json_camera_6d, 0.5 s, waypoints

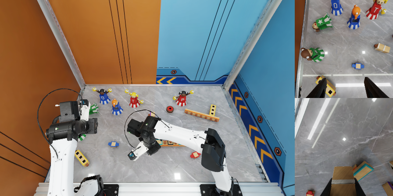R 12 272 792, 2 64 76, -58 -61 53, 31. L -276 128 725, 0 9 100, 100 0 0, 61. Camera 883, 0 -64 -77
{"right": {"position": [0.012, 0.272, 0.792], "rotation": [-0.812, 0.455, -0.367, -0.584, -0.615, 0.530], "gripper": 0.031}, "left": {"position": [-0.276, 0.128, 0.725], "rotation": [0.001, -0.996, 0.089, 1.000, 0.001, 0.000], "gripper": 0.061}}

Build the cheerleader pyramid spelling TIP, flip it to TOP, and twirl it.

{"right": {"position": [0.095, 0.221, 0.782], "rotation": [-0.967, 0.178, -0.183, -0.254, -0.755, 0.604], "gripper": 0.000}, "left": {"position": [-0.276, 0.128, 0.725], "rotation": [0.001, -0.996, 0.090, 1.000, 0.001, 0.000], "gripper": 0.062}}
